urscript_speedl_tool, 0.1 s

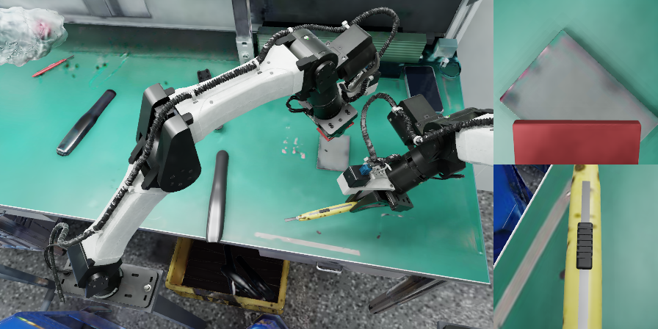R 149 635 273, -68 71 -18, -25 1 97, 14. L 126 600 438, 28 94 17, 53 0 -85, 39. Camera 717, -8 86 51, 100 9 0

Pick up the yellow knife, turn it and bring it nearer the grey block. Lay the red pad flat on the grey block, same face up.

speedl(in_tool([0.000, 0.000, 0.000, 0.00, 0.00, 0.00]), a=5) # right
rq_move(255) # right
speedl(in_tool([0.006, 0.004, 0.091, -0.02, -0.03, 0.02]), a=5) # left
rq_move(255) # left
